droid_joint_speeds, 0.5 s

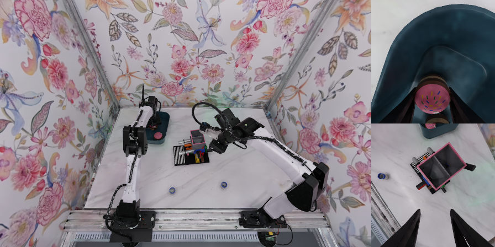R joints 37 90 88 -63 -4 -23, 286 -72 223, 29 31 -90, 85 -51 9, 55. L joints -4 150 137 -63 -5 -23, 554 281 30, 24 9 -97, 34 -94 0, 58. Camera -124 71 882, 63 -1 -77, 0 -100 1

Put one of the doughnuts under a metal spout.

[0.00, 0.00, 0.00, 0.00, 0.00, 0.00, 0.42, 0.00, 0.00, 0.10, -0.10, 0.00, 0.00, 0.40]
